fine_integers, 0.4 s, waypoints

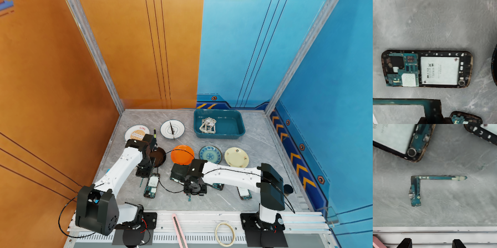R 108 21 93, -1 -2 -100, -2 -100 2, 33. L 189 254 111, -4 0 -100, 99 -14 -4, 14. Camera -125 64 874, 65 0 -76, 1 -100 0
10841,2121,9321,31221,-371,-188,3270,18909,25404,11141,-23489,-20484,435,1420

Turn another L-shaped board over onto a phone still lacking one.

10843,4134,4669,31292,-302,-153,3126,22260,24543,6605,-23795,-20389,137,732
